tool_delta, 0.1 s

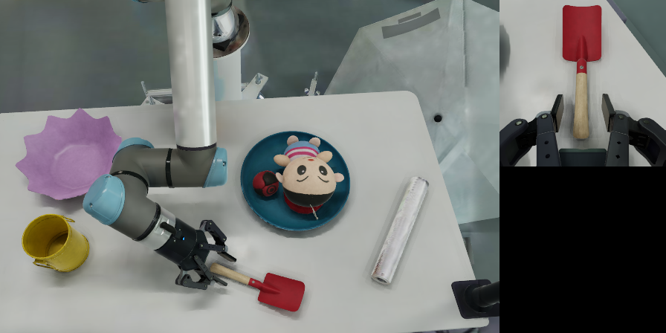R -46 849 194, 66 71 -25, -35 -1 -94, 51. Camera 887, 0 89 46, 100 -1 0

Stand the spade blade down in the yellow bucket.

R488499512500500501499
